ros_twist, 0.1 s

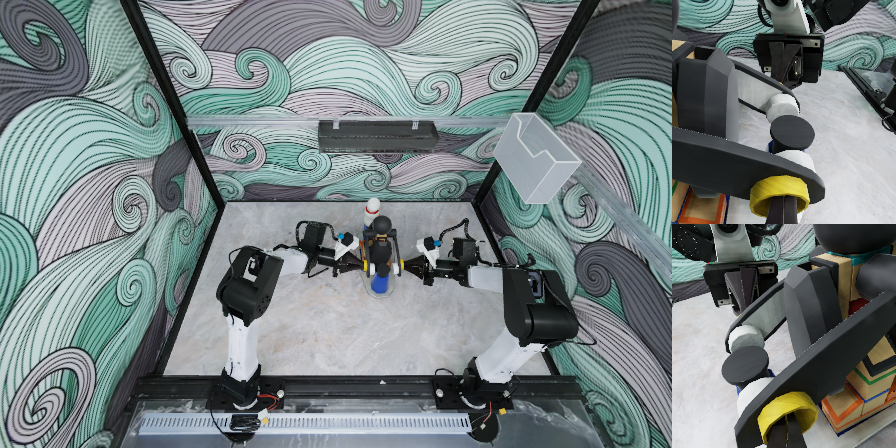R 340 -158 118, 25 94 -22, 93 -30 -20, 0. L 337 -20 119, -9 -97 -24, -98 5 18, 0. Camera -138 68 869, 66 -1 -75, 0 -100 0

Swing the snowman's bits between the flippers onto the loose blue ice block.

right_twist: {linear: {x: 0.000, y: 0.012, z: 0.000}, angular: {x: -0.03, y: -0.02, z: -0.01}}
right_gripper: {position: 0.000}
left_twist: {linear: {x: 0.006, y: -0.015, z: -0.003}, angular: {x: 0.06, y: -0.06, z: 0.04}}
left_gripper: {position: 0.000}
